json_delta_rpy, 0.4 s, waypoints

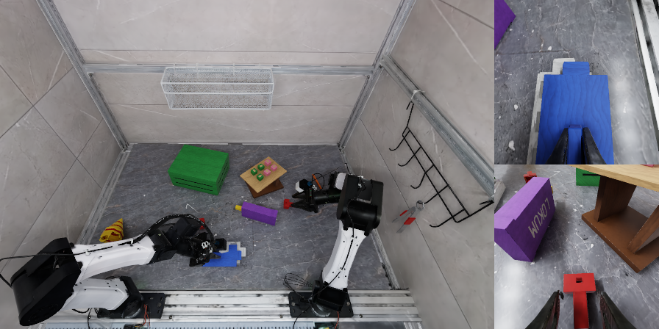R 371 -269 46, 16 85 -50, 98 -18 1, 37. L 148 40 53, 6 -67 -74, -100 1 -9, 12. Camera -138 -54 877, 65 -1 -76, -1 -100 1

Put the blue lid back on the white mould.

{"right": {"position": {"x": 0.1, "y": 0.0, "z": 0.0}, "grip": 0.39}, "left": {"position": {"x": 10.0, "y": -7.9, "z": -5.8}, "rotation": {"roll": -0.3, "pitch": -0.4, "yaw": 0.0}, "grip": 0.00}}
